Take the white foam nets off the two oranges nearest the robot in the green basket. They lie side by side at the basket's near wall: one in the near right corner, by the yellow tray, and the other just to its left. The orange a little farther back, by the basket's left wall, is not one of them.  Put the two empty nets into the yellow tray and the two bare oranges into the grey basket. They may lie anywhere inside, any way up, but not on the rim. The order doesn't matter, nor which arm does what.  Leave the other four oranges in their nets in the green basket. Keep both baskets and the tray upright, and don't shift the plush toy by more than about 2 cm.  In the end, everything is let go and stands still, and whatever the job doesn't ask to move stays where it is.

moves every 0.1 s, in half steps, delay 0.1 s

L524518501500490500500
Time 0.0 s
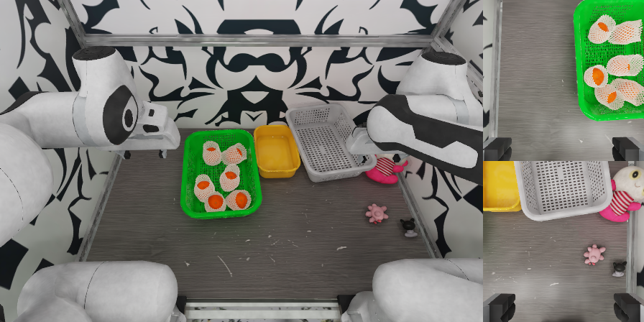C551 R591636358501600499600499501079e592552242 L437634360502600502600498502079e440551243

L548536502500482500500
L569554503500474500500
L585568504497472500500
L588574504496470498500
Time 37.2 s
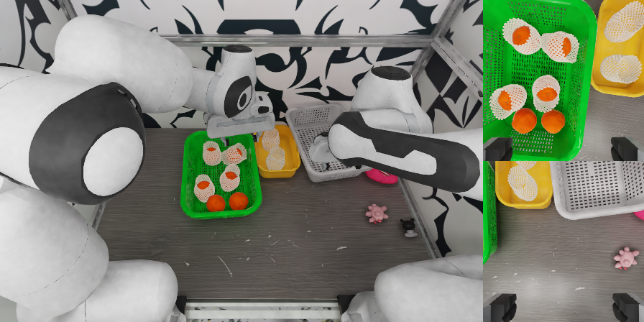C551 R567644358498600499600502505078e592549249 L499652388503599490598499517078e448548298

R397540516501498507500 L415438448510502502500
R396538517501498507500 L416436447510502502500
R394536521498500507500 L416436447508502504500
R391536521498500507500 L418436446508502504500
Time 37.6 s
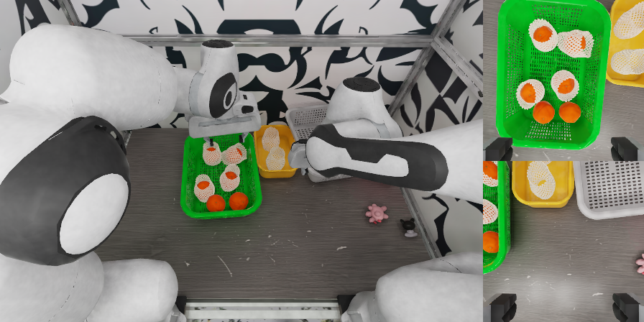C551 R554650358496600499600504506078e591547257 L487645382502600491599499515078e448545283

R391536521498500507500 L419438447510502502500
R389538522498500507500 L421438446508502501500
R388538521498500507500 L421438446508502501500
R388538521498500510500 L422438447508502501500
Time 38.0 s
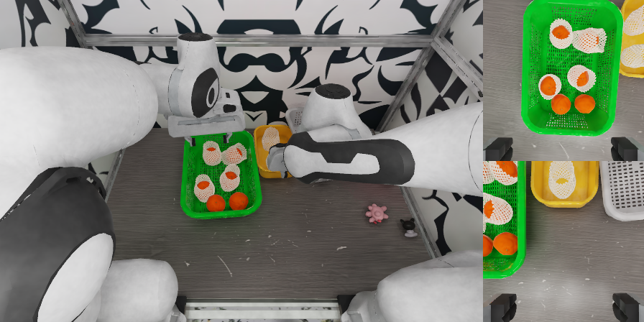C551 R540654359495600499600505508078e588545266 L476637375501600492599500513078e448545269

R387538519498498510500 L423438446510502500500
R387540519498498510500 L423438446510502500500
R389540518498500510500 L423440446510502500500
R389540518496500508500 L422440445508502501500
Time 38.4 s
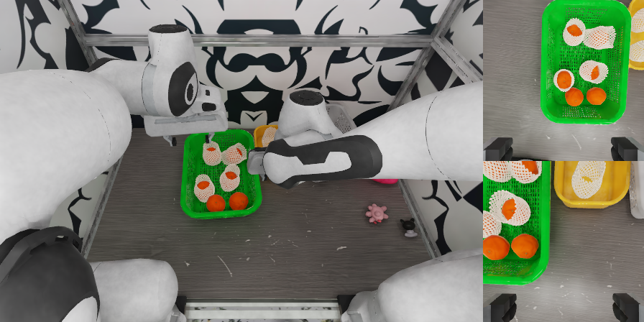C551 R526659360492600499599508510078e584545276 L465630368501600494599500511078e447547257

R389540518498500507500 L422440445508502501500
R387540519498500507500 L421440446508502501500
R388540521499498506500 L419440447508504504500
R388542521499498506500 L415442448509504505500
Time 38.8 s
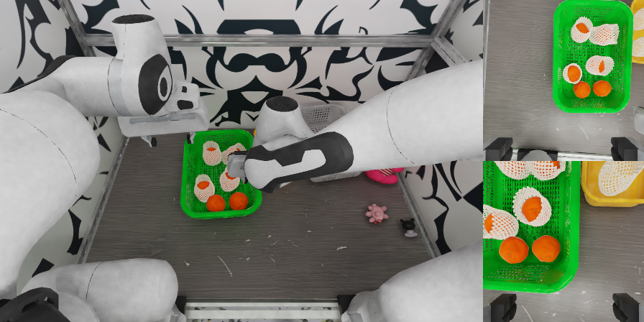C551 R512664360489599498599511510078e579546287 L455622361503600495600497509078e447551245

R390542519501498507500 L413444446509504508500
R388542521501498507500 L412444448509504508500
R387542519501498507500 L412444445509504508500
R387542519499498506500 L413444446509502508500
